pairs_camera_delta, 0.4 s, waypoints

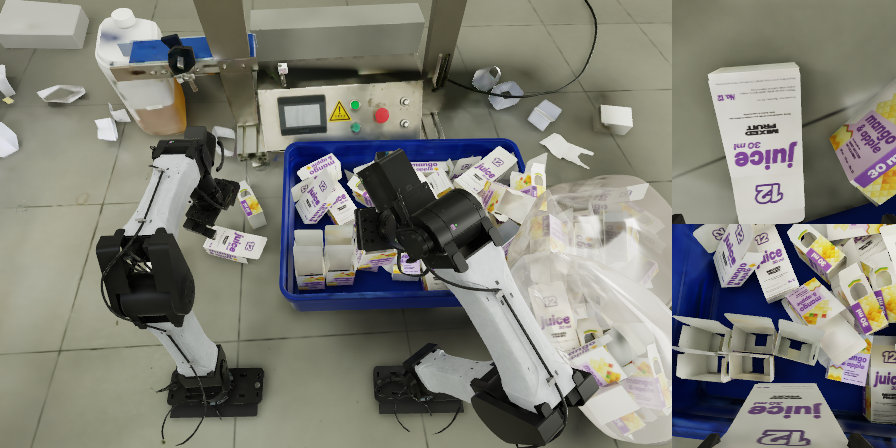R 78 2 637, -12 -2 99, 99 -10 12, 63. L -271 -12 855, 0 45 89, 32 -84 43, 93. Camera 875, 2 -49 -87

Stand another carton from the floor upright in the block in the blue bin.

R: position x=+14 y=+8 z=+5 rotation rx=-3.8 ry=+2.1 rz=+0.5 grip=-2 | L: position x=-8 y=+18 z=+12 rotation rx=-3.6 ry=-2.4 rz=-2.3 grip=+1
